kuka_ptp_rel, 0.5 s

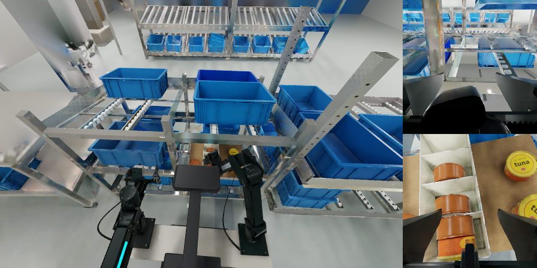R joints 27 121 52 17 21 -149, 423 -107 60, 68 -4 -73, -15 -99 -9, 83. L joints 0 3 0 -3 1 -1, 245 255 259, 100 -3 -9, 3 100 -1, 84. Camera -113 -30 951, 65 3 -76, 5 -100 0

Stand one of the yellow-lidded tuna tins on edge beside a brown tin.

R: PTP_REL {A1 -5.35, A2 -3.81, A3 -3.00, A4 -8.91, A5 1.49, A6 7.14}
R: GRIP(83.8)
